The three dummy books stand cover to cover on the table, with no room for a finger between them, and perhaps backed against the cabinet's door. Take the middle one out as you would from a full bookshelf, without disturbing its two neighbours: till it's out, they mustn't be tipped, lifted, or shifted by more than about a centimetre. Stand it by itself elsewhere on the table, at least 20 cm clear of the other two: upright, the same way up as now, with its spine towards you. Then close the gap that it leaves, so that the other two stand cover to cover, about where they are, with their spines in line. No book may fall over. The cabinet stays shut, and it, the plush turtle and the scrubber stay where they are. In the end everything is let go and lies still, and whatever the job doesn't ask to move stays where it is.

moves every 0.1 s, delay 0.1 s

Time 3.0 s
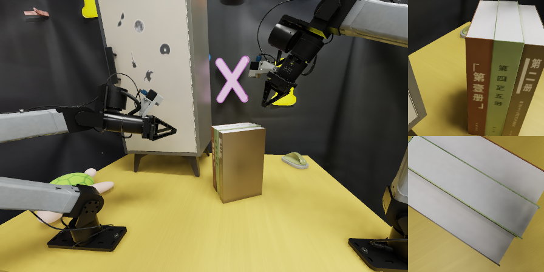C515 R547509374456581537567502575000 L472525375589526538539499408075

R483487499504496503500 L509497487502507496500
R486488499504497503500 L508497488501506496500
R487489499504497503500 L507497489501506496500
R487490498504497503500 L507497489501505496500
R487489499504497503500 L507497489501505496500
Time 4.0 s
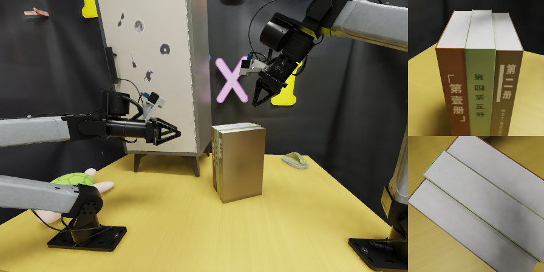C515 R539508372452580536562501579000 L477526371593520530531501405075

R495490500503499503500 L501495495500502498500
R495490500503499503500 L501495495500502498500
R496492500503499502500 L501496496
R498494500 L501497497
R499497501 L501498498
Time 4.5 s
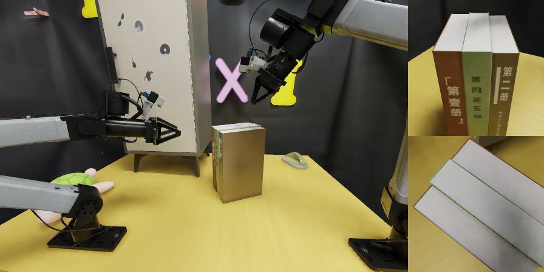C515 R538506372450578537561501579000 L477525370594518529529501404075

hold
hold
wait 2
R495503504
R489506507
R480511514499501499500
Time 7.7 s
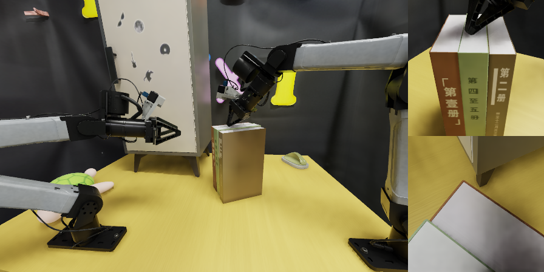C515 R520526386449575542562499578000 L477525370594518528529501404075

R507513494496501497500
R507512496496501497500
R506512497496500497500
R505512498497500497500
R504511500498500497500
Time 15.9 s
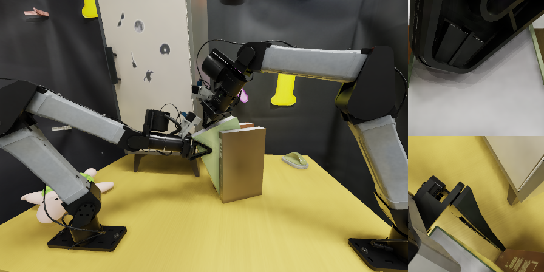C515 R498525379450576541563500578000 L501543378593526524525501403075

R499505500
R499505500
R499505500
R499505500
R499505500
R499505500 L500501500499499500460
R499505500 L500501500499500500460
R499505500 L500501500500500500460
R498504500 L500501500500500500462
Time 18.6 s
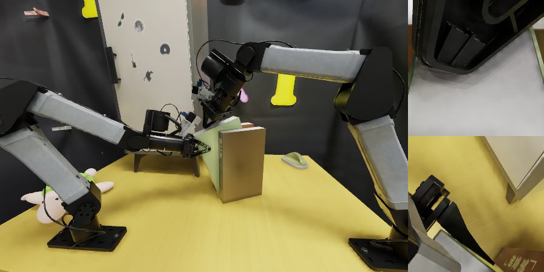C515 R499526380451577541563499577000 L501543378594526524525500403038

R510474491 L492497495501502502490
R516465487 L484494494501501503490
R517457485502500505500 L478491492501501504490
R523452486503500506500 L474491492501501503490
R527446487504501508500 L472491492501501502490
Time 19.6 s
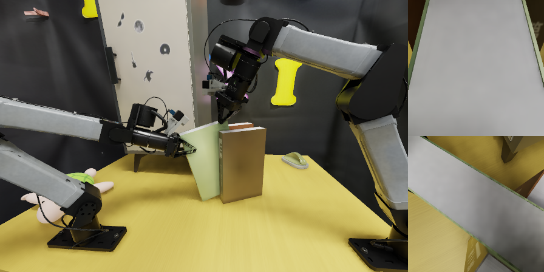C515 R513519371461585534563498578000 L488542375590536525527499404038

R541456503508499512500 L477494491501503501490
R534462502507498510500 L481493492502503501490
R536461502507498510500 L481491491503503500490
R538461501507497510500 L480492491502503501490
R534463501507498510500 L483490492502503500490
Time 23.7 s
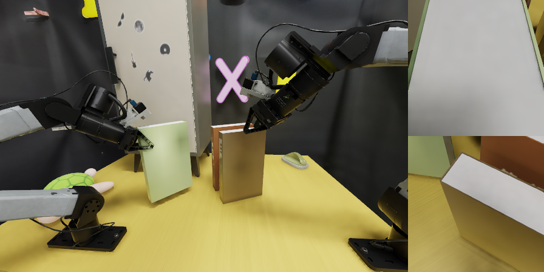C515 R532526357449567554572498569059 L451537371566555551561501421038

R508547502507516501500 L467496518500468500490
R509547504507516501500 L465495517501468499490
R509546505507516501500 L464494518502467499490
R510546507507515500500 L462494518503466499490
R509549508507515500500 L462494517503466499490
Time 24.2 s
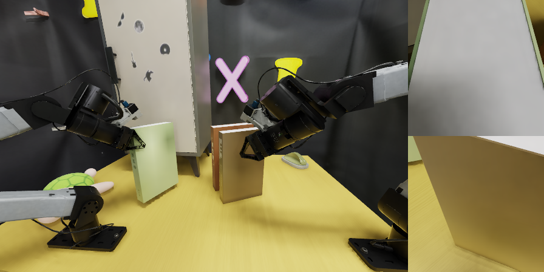C515 R531543357454559567582499558059 L442537374547558567582500443038

R510554508507515498500 L460494516503466499490
R511555507507514497500 L459493516504465499490
R513554507508514498500 L461493515505466499490
R515552507508514499500 L462495515505466500490
R518553507508514498500 L467495514505469500490
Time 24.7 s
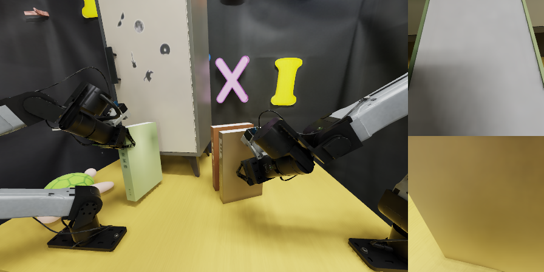C515 R529561360461550577589500545059 L431537377523559577596500472038

R519550507508514498500 L471495512505474500490
R518537505506511497500 L479493510506481500490
R518532505506510497500 L484499508506486501490
R516528505506510499500 L487505507505489502490
R517531505505509497500 L489509506504491503490
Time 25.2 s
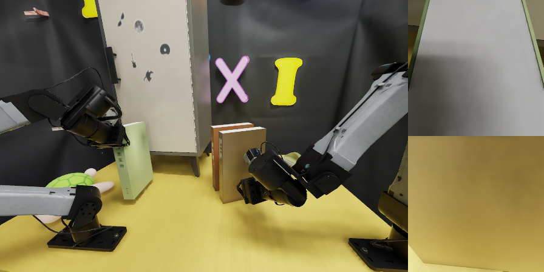C515 R531575362468543584594502534059 L425536379509558581600498491038

R518528503504508496500 L490513505504492503490
R517522503504507497500 L490515504503493504490
R516519503504506497500 L490515504503493504490
R516519502504506496500 L491513505503494504490
R516518502503505496500 L491513505503494504490
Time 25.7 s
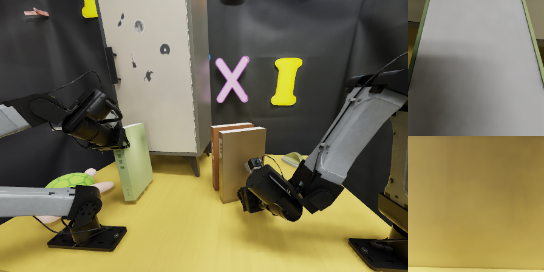C515 R532582364473540587596503529059 L425538379508557581600497493038

R516515501503505496500 L490512504503494505490
R515512501502504496500 L490514504502494505490
R515510500502504495500 L490515504502494505490
R514509500502503496500 L491515504503494505490
R514508500502503496500 L491513504502494505490
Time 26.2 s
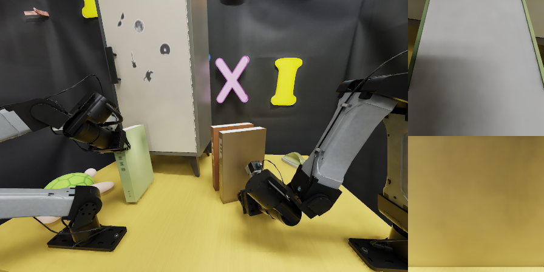C515 R532584364474539588596503527059 L425541379508557582600496493038

R514509500502503495500 L490510504503494505490
R511507500502502496500 L491508505503494505490
R507504500501501497500 L491508505503494505490
R503502499 L490509505503494505490
L490507503502494504490
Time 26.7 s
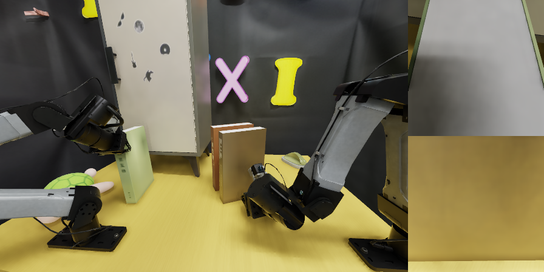C515 R536586365478538590597499524059 L425542380507556582600497494038

L492506502501496504490
L494504501500497503490
L496504500500498503490
L498503500
L499502500
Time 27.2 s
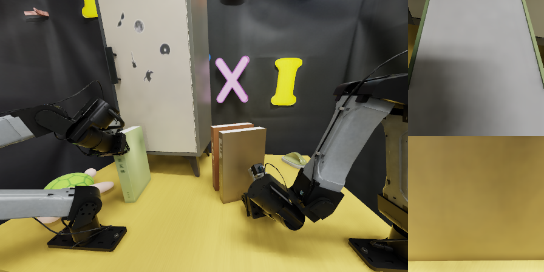C515 R536586365478538590597499524059 L423543380502555584600499498038

L499502500
hold
L501502499
L501502499
hold
R495505507 L500502500499501501540
R491511514 L500501500499501501540
R490510518 L501501500499501500539
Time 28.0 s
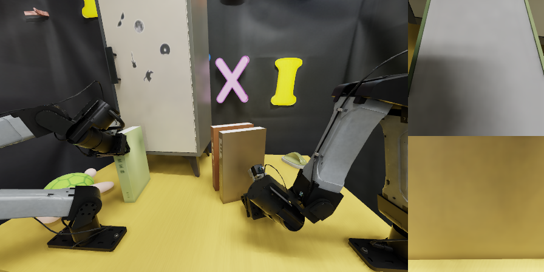C515 R535587365478538590597499525059 L422543380501555584600500499060

R491506519 L503499500500501499509
R488498520 L503495499
R486496520 L502490499499501499500
R486496520 L502478498499501498500
R486496519 L503463498499501496500
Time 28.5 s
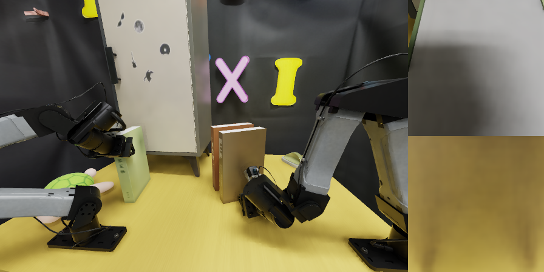C515 R534591371479539590597498524059 L422544380498557582600505499084

R487495519 L504454497500501494500
R487495520 L505454497500500493500
R486495520 L505456497500500493500
R486495520 L506456497500500492500
R487495520 L505462497500500492500
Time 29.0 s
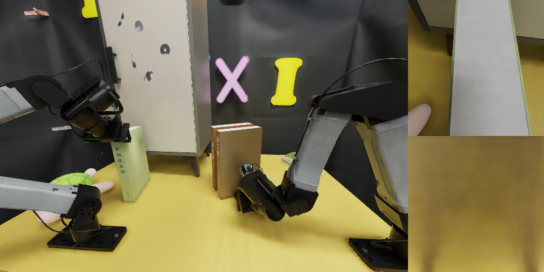C515 R531591376479539590597497524059 L421531379497561579600508498084

R488494521 L505467497501500492500
R489494518 L505478498501500492500
R490494515 L505484499502500492500
R491494511 L503489499502500493500
R492494509 L503489499502500494500
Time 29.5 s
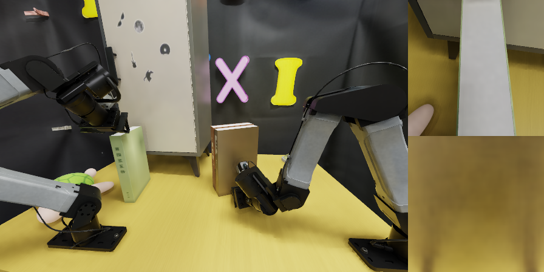C515 R529591381479540589597497524059 L422524378498562578600506498084

R493492505501499503500 L503489499502500494500
R494491501501500503500 L503489499502500494500
R497488494 L502491499501500495500
R500483489501500503500 L501495499501500497500
R504470481501500504500 L501498499
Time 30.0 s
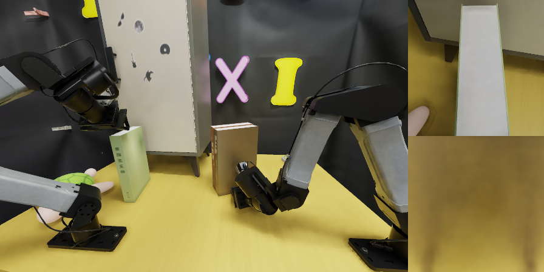C515 R530592380479541589597495525059 L422522378500561579600502499084

R507460477502501505500
R508464482502502506500
R507467489503503506500
R508472492502503504500
R507471493502502504500
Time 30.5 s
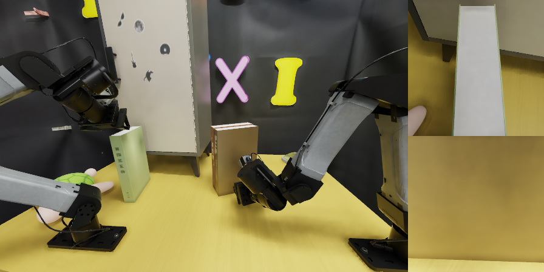C515 R531582374478541589596495526059 L423522378501561579600501498084

R505471495502502505500
R503474496502502505500
R502477496502501505500
R500477497502501505500
R499477498502501505500
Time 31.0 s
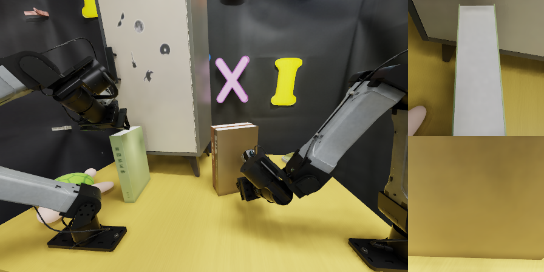C515 R533577372479541589597495526059 L423522378501561579600501498084

R499477498502501505500
R497476498502501506500
R496476498502501506500
R496478499503501506500
R496481500503501506500
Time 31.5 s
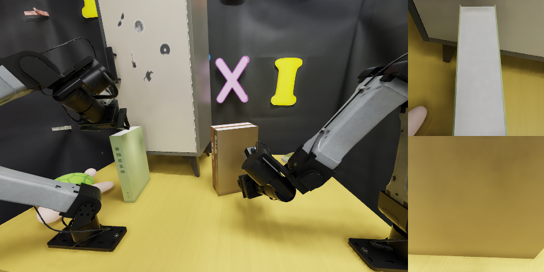C515 R534574371479542588596494526059 L422521378501561579600501498084

R496483500502501506500
R496483500502501506500
R496483500502501506500
R497485501502501505500
R498491501501501503500
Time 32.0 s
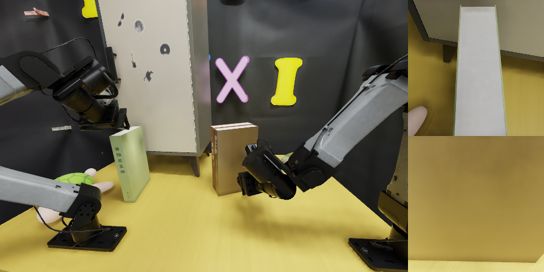C515 R533571371478540589597497525059 L422521378501561580600501499084

R500497500
hold
hold
hold
hold
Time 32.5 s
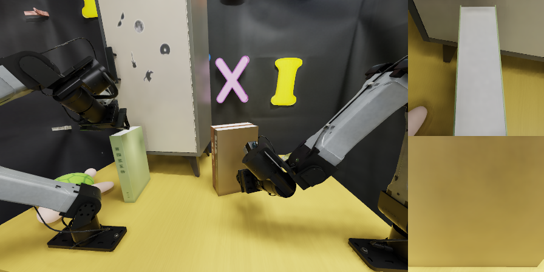C515 R533570371478539590597499524059 L422521378501561580600501499084

hold
hold
hold
hold
hold
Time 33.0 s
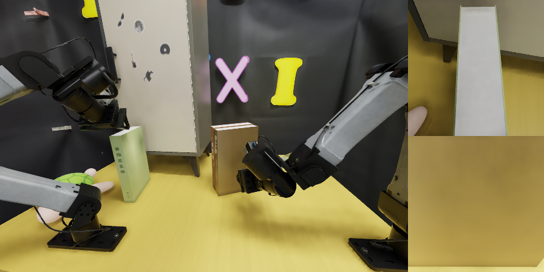C515 R533570371478539590597499524059 L422521378501561580600501499084

hold
hold
hold
hold
hold
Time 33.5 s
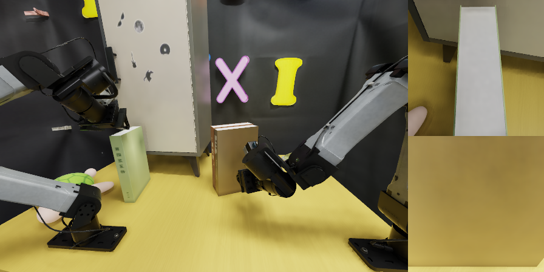C515 R533570371478539590597499524059 L422521378501561580600501499084

done
